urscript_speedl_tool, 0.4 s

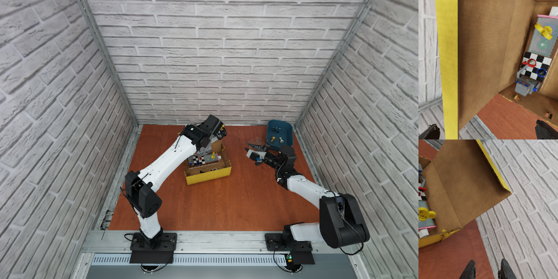R 199 667 497, -74 11 67, 35 -78 52, 25. L -40 628 505, -14 75 65, 31 66 -69, 83. Camera 901, 1 78 63, 100 -1 0

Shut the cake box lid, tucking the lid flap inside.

speedl(in_tool([-0.020, -0.005, -0.050, 0.05, -0.35, 0.48]), a=5) # right
rq_move(188) # right
speedl(in_tool([0.063, -0.036, 0.024, 0.06, 0.02, 0.16]), a=5) # left
rq_move(28) # left
